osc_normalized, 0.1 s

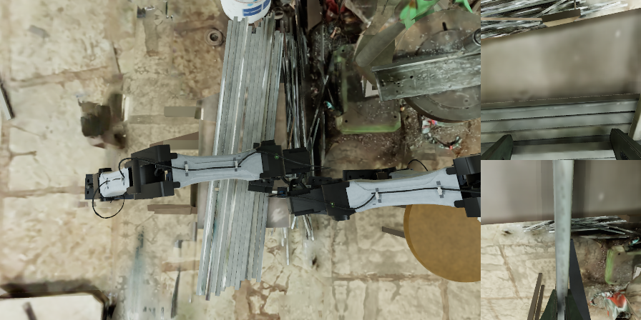R -33 -197 520, 0 -1 -100, 100 -7 0, 8. L 46 -41 530, 0 3 -100, -99 14 0, 90. Camera -2 2 1363, 9 2 -100, -2 -100 -2

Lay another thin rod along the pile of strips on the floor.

[-0.024, -0.050, 0.010, -0.014, -0.006, -0.012, 1.00, 0.002, -0.010, 0.001, -0.008, -0.001, 0.001, -0.97]
